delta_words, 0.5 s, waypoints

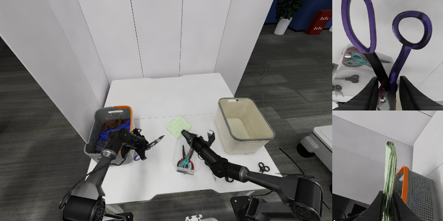R 78 610 420, -61 2 79, 25 95 17, 6. L -119 692 397, 38 88 29, -34 -16 93, 24. Camera 936, -2 73 69, 100 3 0

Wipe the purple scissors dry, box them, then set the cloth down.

R left 24 down 48 near 4 ccw 1 tipright 1 close 6 L up 3 tipaway 0 close 24
